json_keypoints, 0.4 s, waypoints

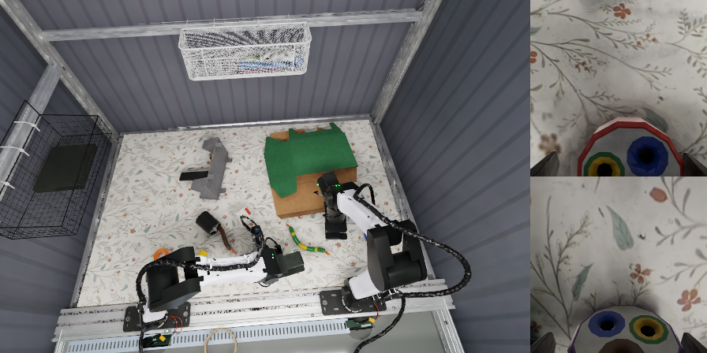R 239 -289 35, -1 -14 -99, -99 14 -1, 88. L 161 -24 20, 50 12 -86, 20 -98 -2, 87. Camera -87 -37 962, 51 -2 -86, -7 -100 -1
{"right": {"points": [240.7, -271.7, 153.6, 292.6, -296.3, 35.2, 185.7, -281.5, 34.4]}, "left": {"points": [101.1, -38.6, 122.9, 171.3, -76.9, 18.7, 150.2, 28.1, 20.9]}}

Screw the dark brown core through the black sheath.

{"right": {"points": [237.8, -262.3, 209.5, 290.3, -289.5, 92.1, 183.7, -275.6, 90.5]}, "left": {"points": [74.9, -44.3, 174.1, 144.5, -88.1, 71.5, 124.8, 17.7, 69.4]}}
